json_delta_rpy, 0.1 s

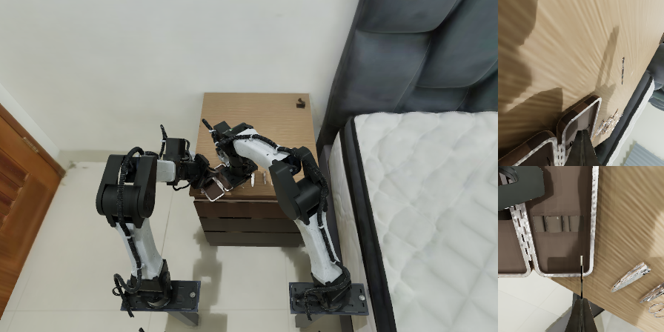R 344 22 524, 2 -1 -100, 62 -78 2, 1. L 398 110 505, 41 -64 -65, 49 -45 75, 0. Camera -157 -20 1374, 56 1 -83, 2 -100 0

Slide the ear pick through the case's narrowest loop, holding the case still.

{"right": {"grip": 0.00}, "left": {"position": {"x": -0.4, "y": 0.1, "z": 0.2}}}
